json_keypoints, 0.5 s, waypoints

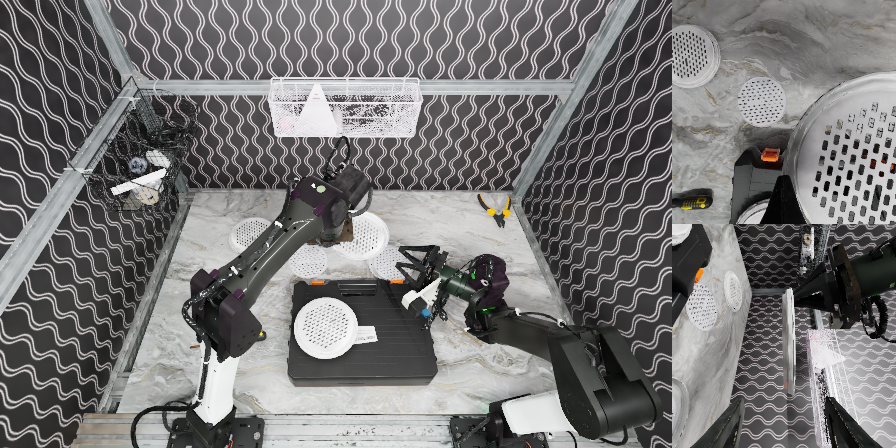R 326 -108 208, 50 86 -1, 2 0 100, 62. L 380 66 225, 42 4 -90, 8 -100 -1, 2. Camera -123 48 879, 64 0 -77, 0 -100 0
{"right": {"points": [265.9, -211.8, 209.4, 325.7, -108.4, 167.0, 327.1, -107.9, 248.7]}, "left": {"points": [329.1, 61.6, 333.9, 380.8, 55.6, 225.2, 379.2, 77.2, 225.4]}}

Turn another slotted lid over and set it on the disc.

{"right": {"points": [300.1, -169.8, 221.6, 360.9, -67.8, 181.7, 360.7, -64.9, 253.4]}, "left": {"points": [328.6, 61.7, 332.5, 379.9, 56.5, 223.6, 378.4, 76.4, 223.8]}}
